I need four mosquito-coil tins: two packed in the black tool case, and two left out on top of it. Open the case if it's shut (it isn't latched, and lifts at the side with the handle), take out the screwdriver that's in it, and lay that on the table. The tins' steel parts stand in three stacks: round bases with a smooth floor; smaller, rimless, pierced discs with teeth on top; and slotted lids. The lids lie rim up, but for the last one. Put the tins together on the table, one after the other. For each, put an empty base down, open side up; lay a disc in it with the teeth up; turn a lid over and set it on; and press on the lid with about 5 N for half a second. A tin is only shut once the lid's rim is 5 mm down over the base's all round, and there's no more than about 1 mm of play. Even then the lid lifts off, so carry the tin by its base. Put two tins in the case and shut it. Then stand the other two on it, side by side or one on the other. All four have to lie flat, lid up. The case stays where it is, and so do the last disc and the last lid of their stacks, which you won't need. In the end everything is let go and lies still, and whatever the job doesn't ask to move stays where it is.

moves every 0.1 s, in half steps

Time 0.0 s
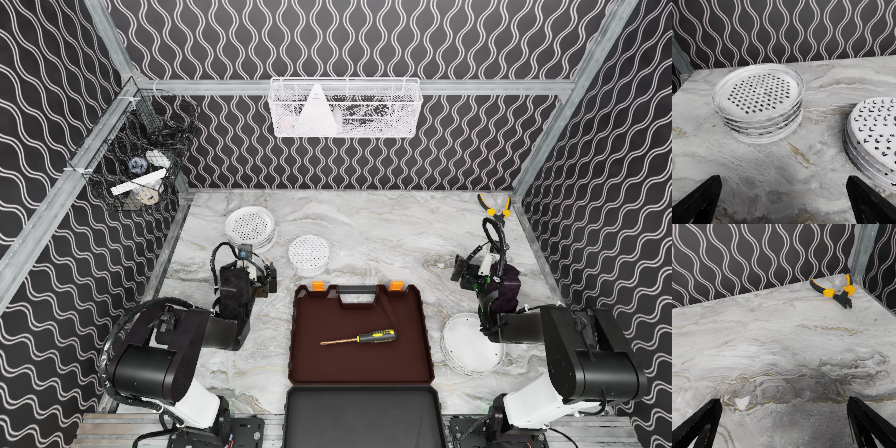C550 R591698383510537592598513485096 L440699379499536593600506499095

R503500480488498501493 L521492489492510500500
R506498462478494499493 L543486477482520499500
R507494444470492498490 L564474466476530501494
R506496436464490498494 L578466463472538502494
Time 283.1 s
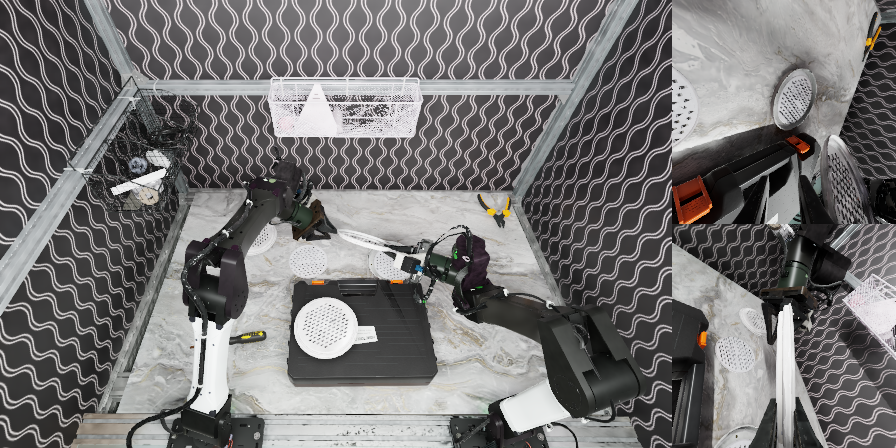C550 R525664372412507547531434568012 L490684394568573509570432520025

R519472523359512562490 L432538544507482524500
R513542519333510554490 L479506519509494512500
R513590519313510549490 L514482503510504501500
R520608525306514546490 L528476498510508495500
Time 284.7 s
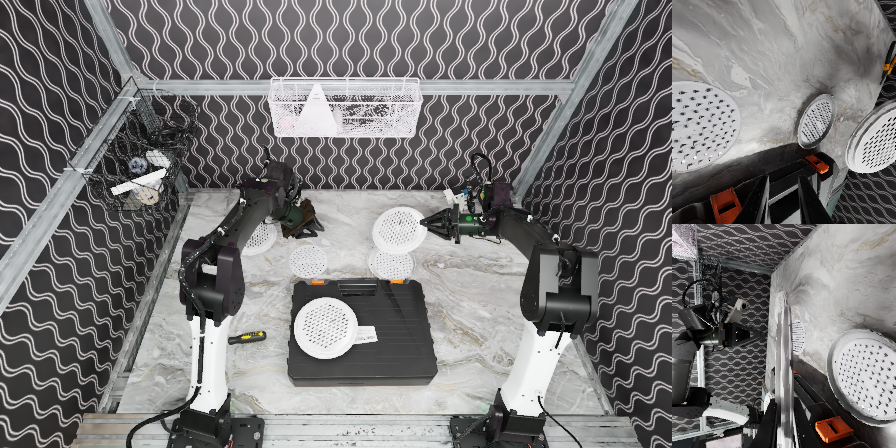C550 R553680399409532526535593508012 L484687398561577516574437521025

R509574443454488501490
R496560438456490503490
R493552444460492504490
R493550450460494504490
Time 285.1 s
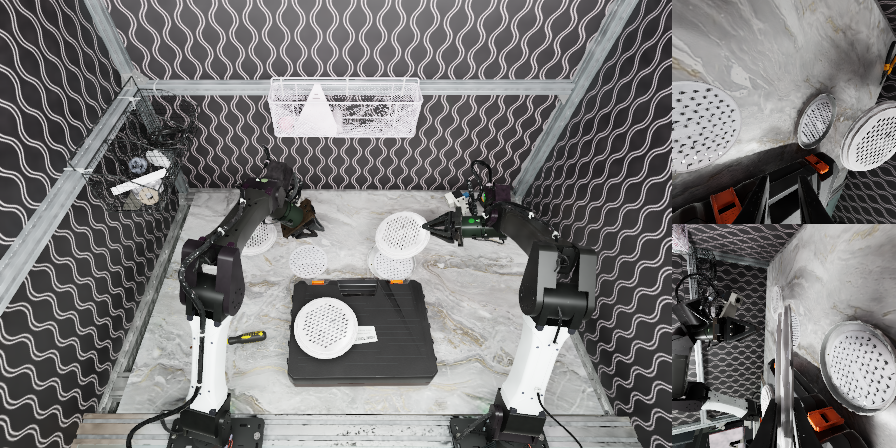C550 R554682397408533523535593507012 L484687398561577516574437521025

R495552454460496502490
R495548456460498502490
R496536460464498502490
R496522462468500502490
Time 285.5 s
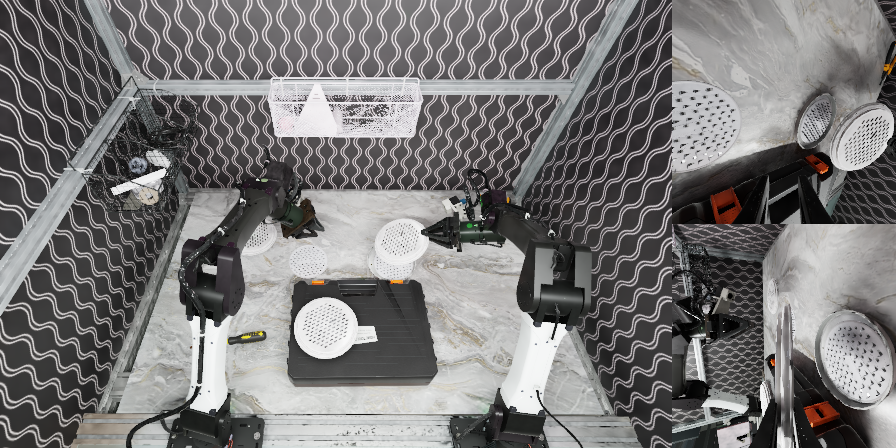C550 R554687396408534519535594502012 L484687398561577516574437521025

R496516466472500502490
R496512472476500501490
R499510476480500501490 L500504500
R499508480484500501490 L500504498
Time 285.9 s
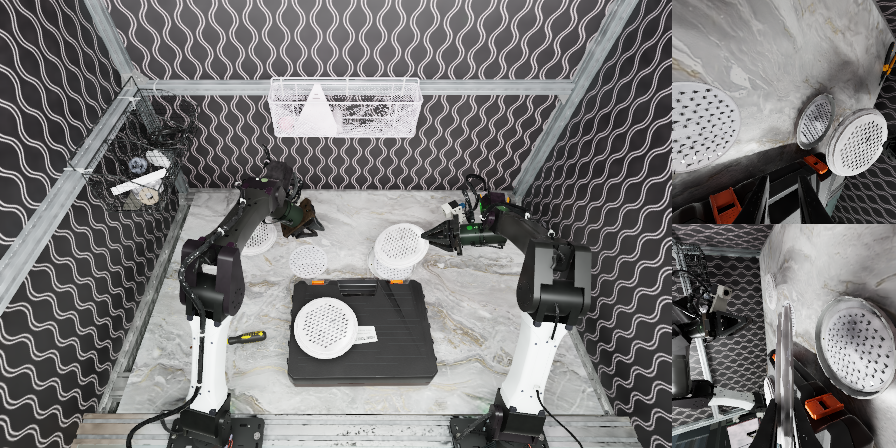C550 R554687393408534517534594496012 L484687398561577516574437521025

R499508486488500501490 L500506498
R500506492494500500490 L498506498
R500504498 L498504498
L500504498
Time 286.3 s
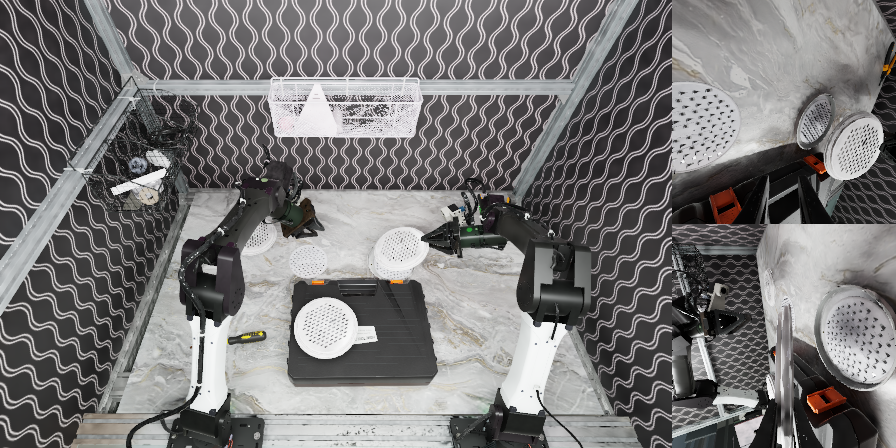C550 R554688391407535515534594491012 L484687398561577516574437521025

L500506498
L500504498
L498504500
L498504498
L500504498
L500504498
L500504498
L498504498
R491528511502500504490 L526512496
R479556517503500510490 L554518495
R469580522501500514490 L596526496500500500492
R461586524501500516490 L628532496502500500492
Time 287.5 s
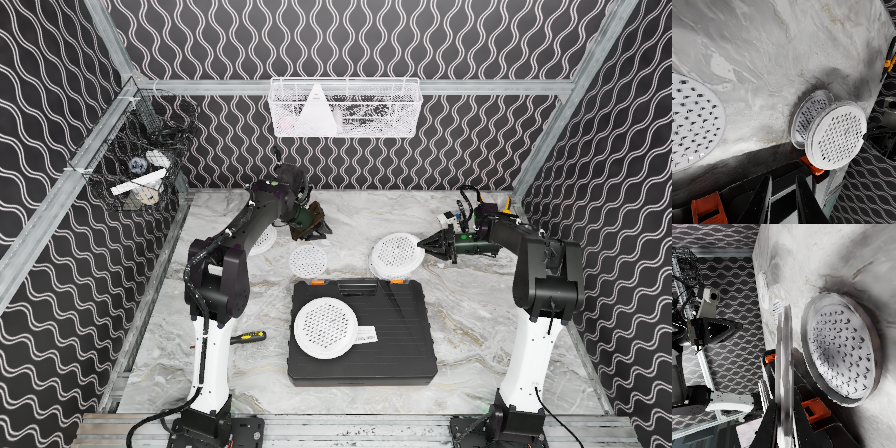C550 R552699393407533515532594490012 L493688396562577514574437521020

R467558524505498514490 L642542500502498500490
R479532521509500512490 L643550506502494500494
R493516516508500508490 L637546516502492502494
R500522508506500504490 L634532524506490500500
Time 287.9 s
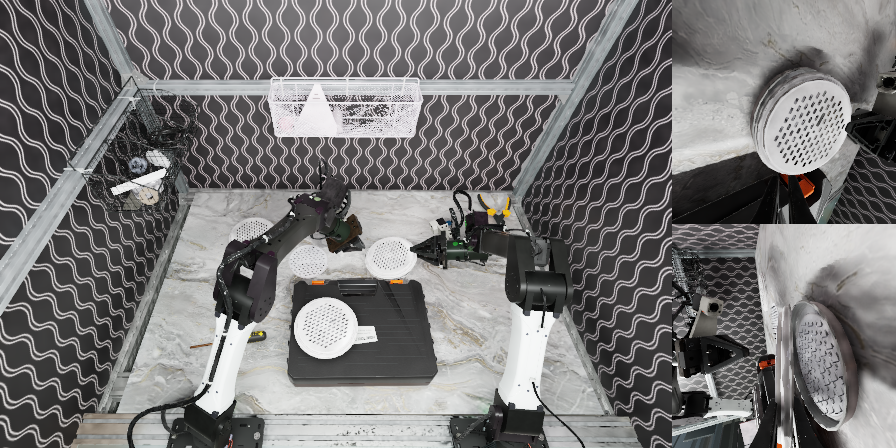C550 R549705395405528516527596492012 L514696392561578510576438520010

R510520503 L614518527508490500500
R520516499 L589514521508490500500
R524516499497502490514 L549508521506490500500
R528518498495502480500 L521506521504492500500
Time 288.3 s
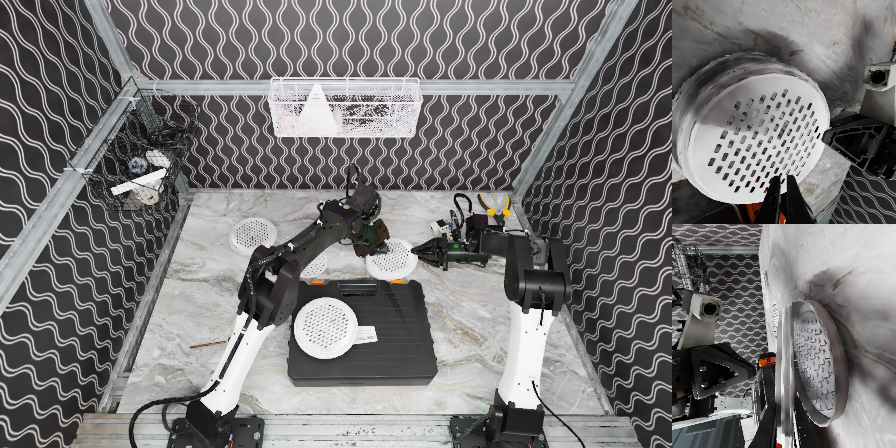C550 R551707395405526515525597494018 L532699391562578512575437520008

R522520501494502470512 L501502524504492500500
R516520501494500464500 L500500526504494500500
R514518499492500458506 L497502524504494500500
R516514497491502456506 L497502522506496500500
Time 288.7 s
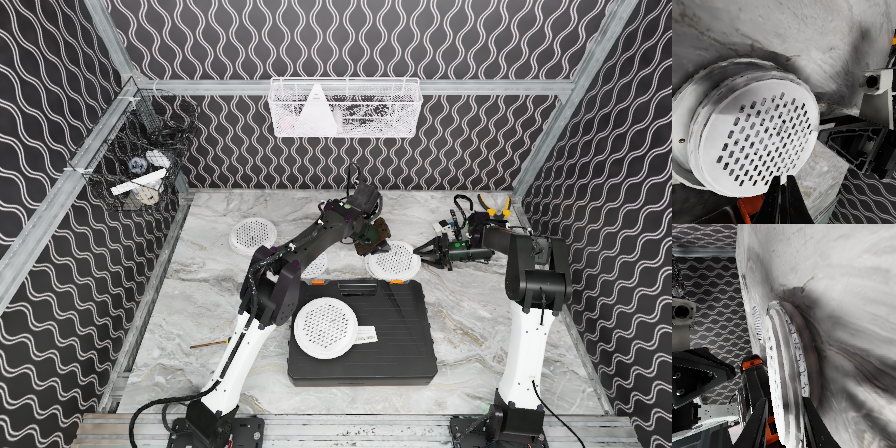C550 R554711395409540515539592491028 L533699393562578513575437521008

R522504495494500464507 L495506516
R528492492496500472500 L497504512
R536468496501498480500 L500504506
R544454495503500486500
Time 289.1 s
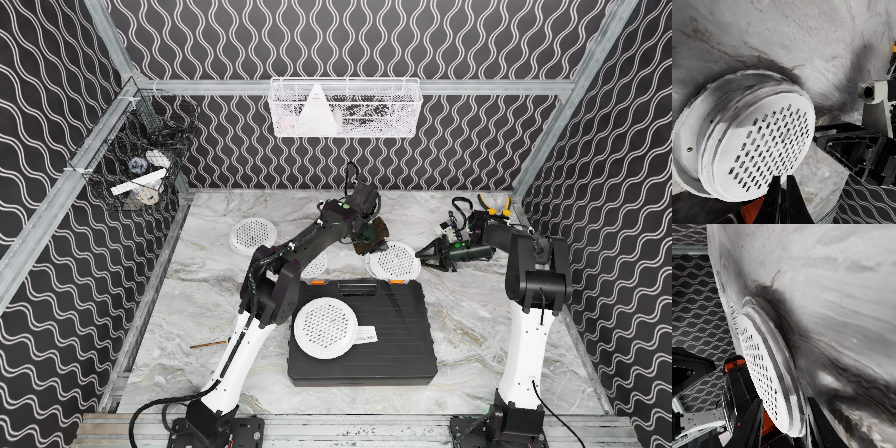C550 R556713393414550512549586487033 L532700394561578515575437521008

R552434495503500490500 L504496502
R560420492504500492500 L504496500
R542426494504500492500 L502496500
R521440491504498494500
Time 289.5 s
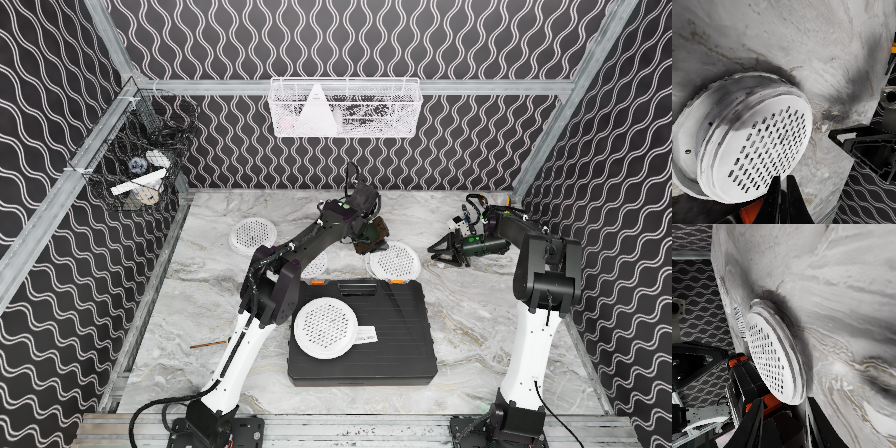C550 R565707394416552514550585488033 L532700395561578515575437521008

R505458490504498494500
R502466492
R502468496504498496500
R502468498504498496500
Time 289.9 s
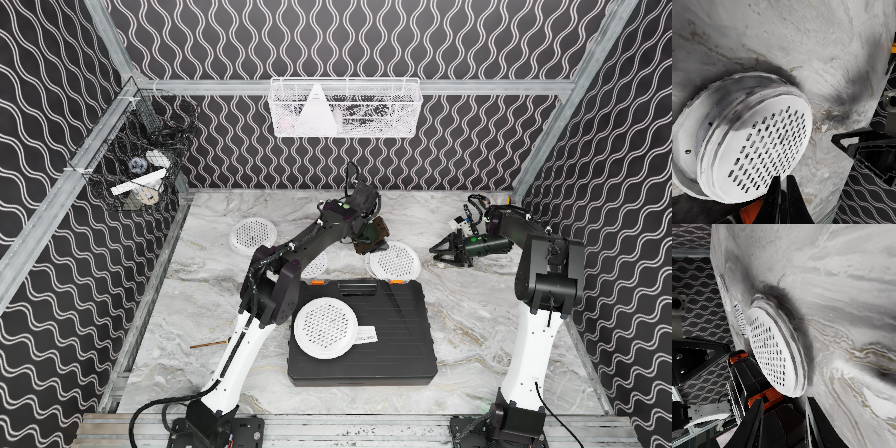C550 R565706393416552512551585487033 L532700395561578515575437521008

R500470500506500496500
R500476502506500496500
R500488502
hold
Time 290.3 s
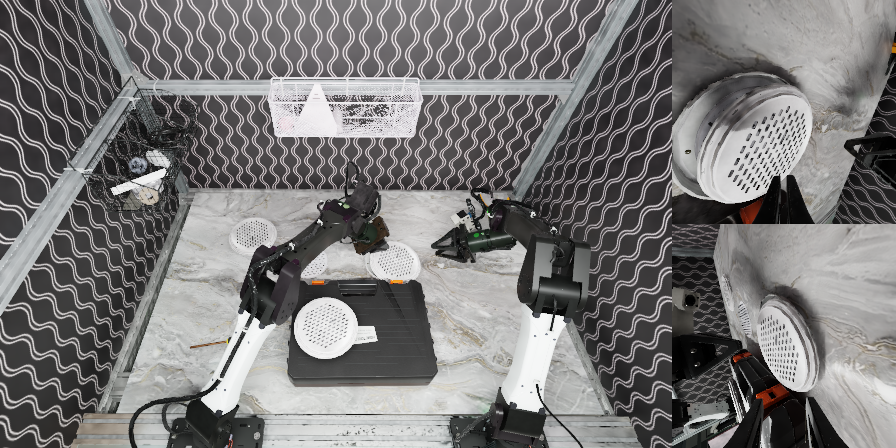C550 R565701393417554514553584490033 L532700395561578515575437521008

R498510500
R498510500
R498510500
R498510500
R498508500
R498508500
R498508500
R498508500
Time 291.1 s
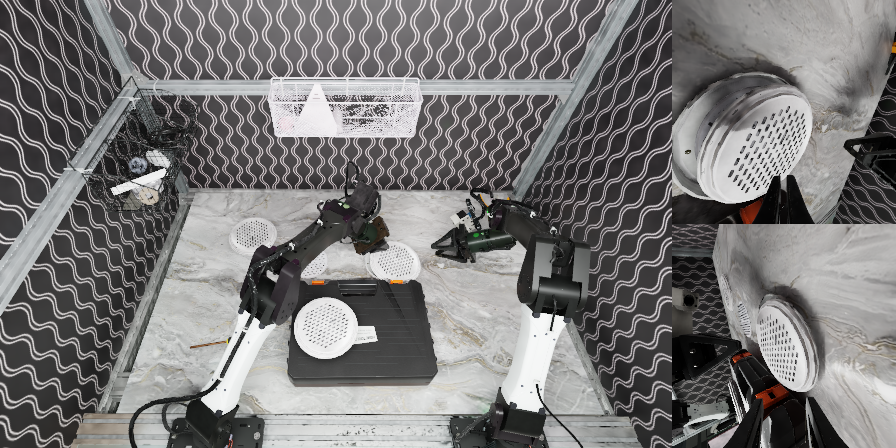C550 R565701393417554514553584490033 L532700395561578515575437521008

R500508500
R500508500
R500504500
hold
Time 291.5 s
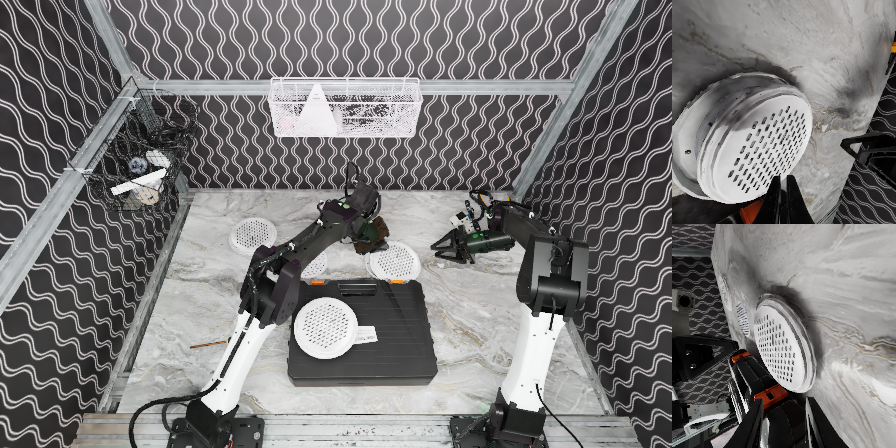C550 R565702393417554513553584489033 L532700395561578515575437520008

hold
hold
R484480499497504490500 L483498511501504490512
R468462498497508478500 L465496524503510480512
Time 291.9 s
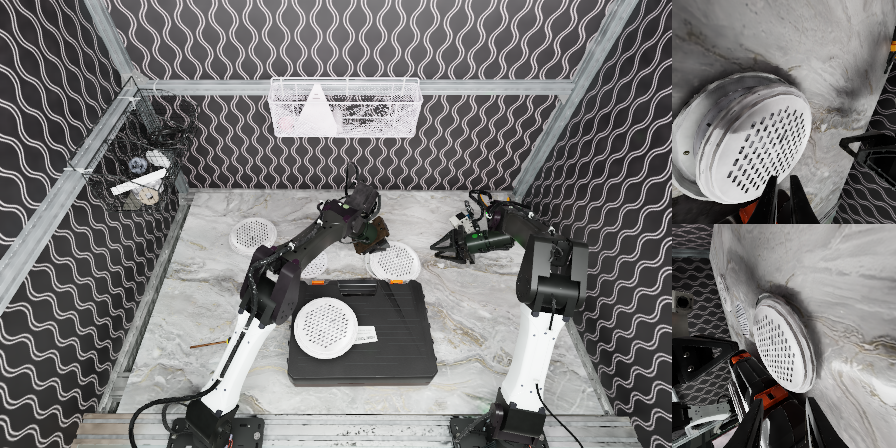C550 R564703393418556513554583486033 L531700395563577514574436520016

R440456494492512458486 L446496535504516472524
R421450493493518442486 L434484544508518465517
R418468497492524432482 L442482543512520461523
R424496499490530428489 L456490533512522461515
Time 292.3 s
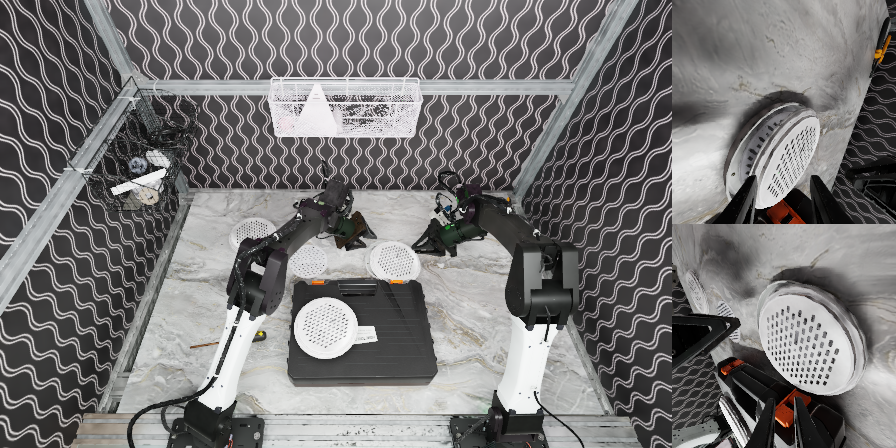C550 R548697390435575510573566482013 L519702403573567512566426516046

R454530503488532439491 L471504522510524465518
R479542511491532446500 L479522515508524467510
R505530520498526464500 L490532505505518478506
R521520523501520478500 L496534496499512486500
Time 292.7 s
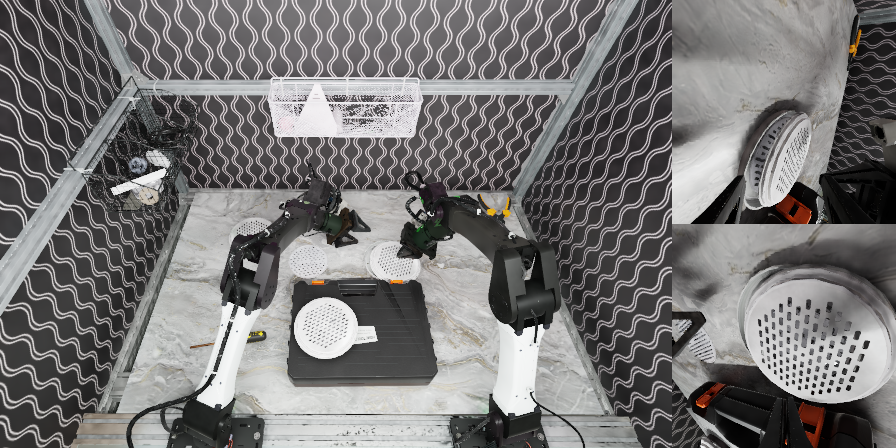C550 R540702389455589509584546472003 L515703407582557509556418507060

R525512519503514488500 L502522492498508492500
R519502515504510492500 L506512492500506494500
R515500515506506496500 L504514494498504496500
R513498513506504496500 L502514494
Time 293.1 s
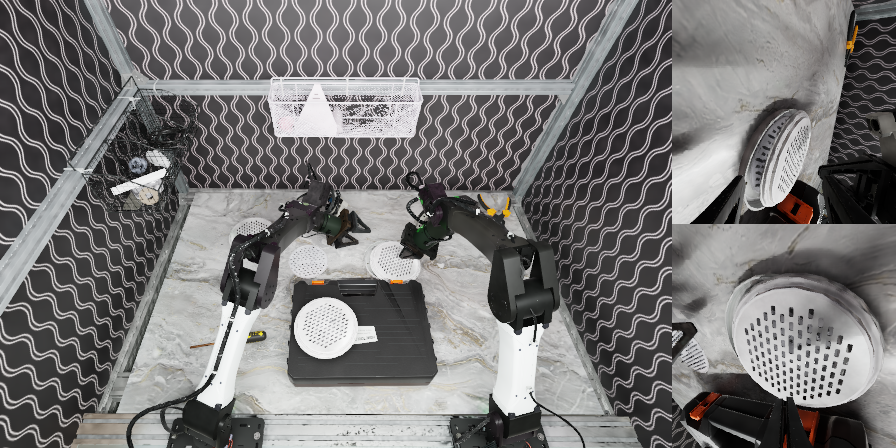C550 R542703389459591510585542468003 L516702407583555508554416505060

R509498514506504498500 L500516494
R504498508 L500516494
R502498506 L498514496
L498508498
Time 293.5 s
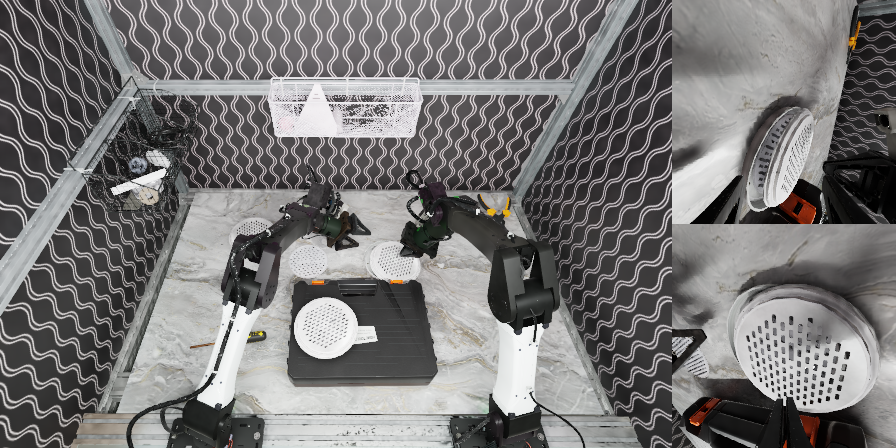C550 R542703391460591513585542468003 L516705406584554506554416506060

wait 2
R502498498
R502498496
R502500496
R502500496
hold
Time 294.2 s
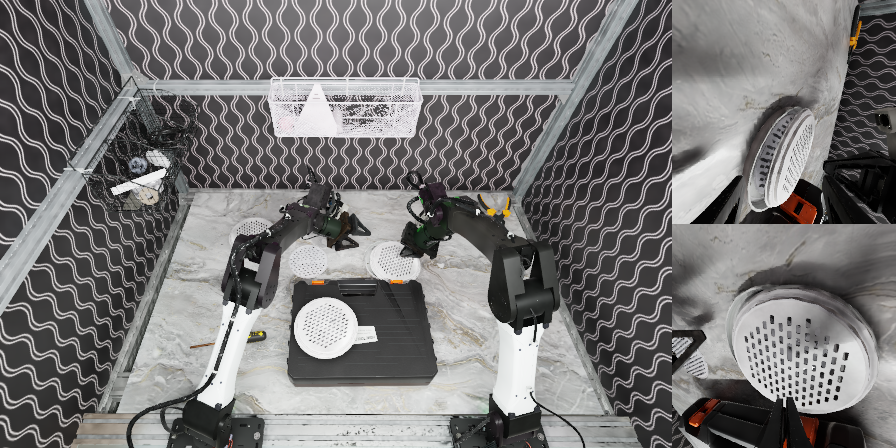C550 R542704391460591513585542468003 L516705406584554506554416506060

R500496498
R500496500
R500494500
R500494500
R500494500
R498496500
R498496500
R498496500
R504514496 L502508500
R510532493 L504518498
R510542493 L506526498
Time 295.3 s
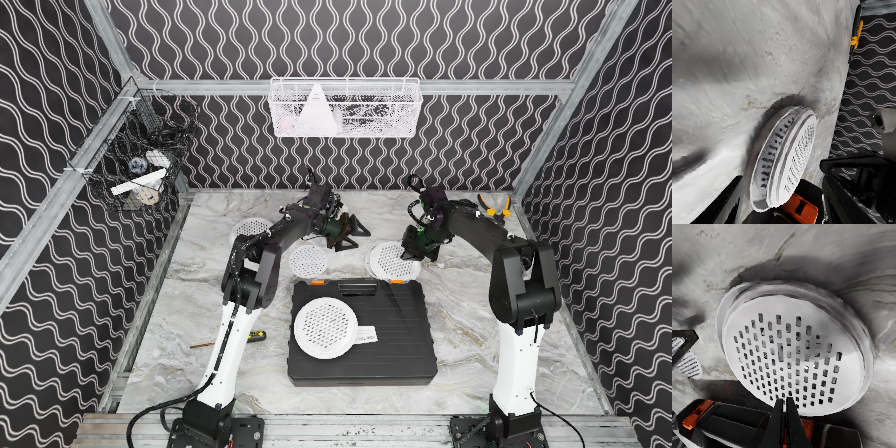C550 R543706389460591512585541467003 L516705405584554506554416507060

R508540500 L508532498
R500530508504498502500 L512532501
R496526508506496502500 L514536501
R496518508 L514530501
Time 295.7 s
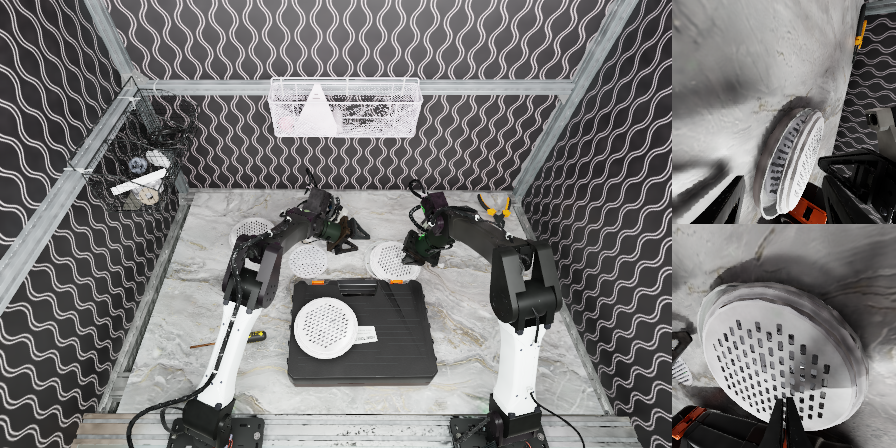C550 R544710389460591513585542467003 L516709405584554506554416506060

R498518504 L510524499
R496512504 L508514500
R498512502 L508510500
R498512500 L508508500
